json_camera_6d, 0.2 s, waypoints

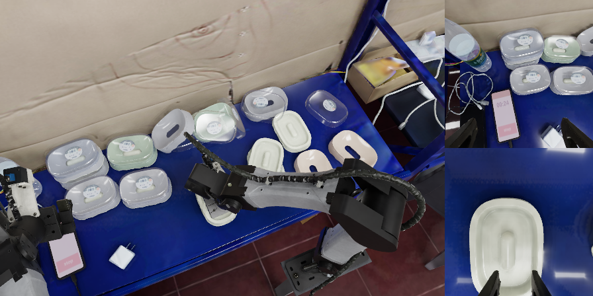R -1 132 914, -12 17 98, 91 -37 18, 34. L -361 126 721, -15 -23 96, 98 -20 10, 91. Camera 922, 0 -46 -89
{"right": {"position": [-0.001, 0.132, 0.914], "rotation": [-0.395, -0.912, 0.112, 0.911, -0.373, 0.177], "gripper": 0.034}, "left": {"position": [-0.361, 0.126, 0.721], "rotation": [-0.166, -0.954, -0.250, 0.975, -0.197, 0.102], "gripper": 0.091}}

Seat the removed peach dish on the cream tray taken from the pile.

{"right": {"position": [0.035, 0.092, 0.873], "rotation": [-0.398, -0.912, 0.101, 0.907, -0.375, 0.189], "gripper": 0.076}, "left": {"position": [-0.361, 0.127, 0.721], "rotation": [-0.167, -0.954, -0.249, 0.975, -0.197, 0.102], "gripper": 0.090}}
